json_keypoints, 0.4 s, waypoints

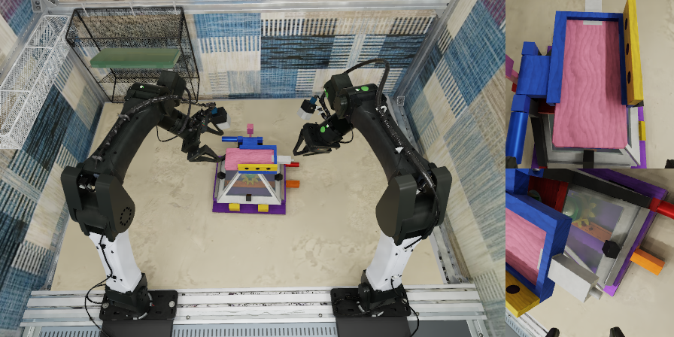R 360 -136 205, 2 55 -84, 28 -81 -52, 30. L 370 91 228, -3 -70 -72, -100 2 2, 86. Camera -102 -11 898, 51 1 -86, -1 -100 -2
{"right": {"points": [358.4, -201.8, 305.7, 353.4, -116.2, 218.2, 367.4, -156.4, 192.2]}, "left": {"points": [373.9, 174.8, 314.0, 317.7, 92.5, 228.9, 423.2, 89.8, 227.2]}}

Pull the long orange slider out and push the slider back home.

{"right": {"points": [359.1, -205.7, 310.9, 364.7, -125.2, 218.8, 358.4, -167.9, 194.4]}, "left": {"points": [372.7, 175.0, 316.1, 317.2, 93.1, 229.9, 423.3, 90.7, 229.2]}}
